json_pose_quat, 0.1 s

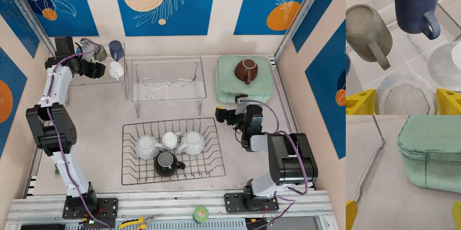R 381 -265 82, 87 25 -42, 19 -97 -17, 93. L 544 301 191, 62 -31 -72, -48 -88 -3, 58. Camera -144 2 964, 49 -2 -87, -4 -100 0
{"right": {"position": [0.381, -0.265, 0.082], "rotation": [0.124, -0.841, -0.036, -0.525], "gripper": 0.093}, "left": {"position": [0.544, 0.301, 0.191], "rotation": [0.079, 0.897, -0.234, 0.367], "gripper": 0.058}}

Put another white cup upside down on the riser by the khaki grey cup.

{"right": {"rotation": [0.124, -0.841, -0.036, -0.526]}, "left": {"position": [0.544, 0.298, 0.178], "rotation": [0.094, 0.900, -0.232, 0.358], "gripper": 0.018}}
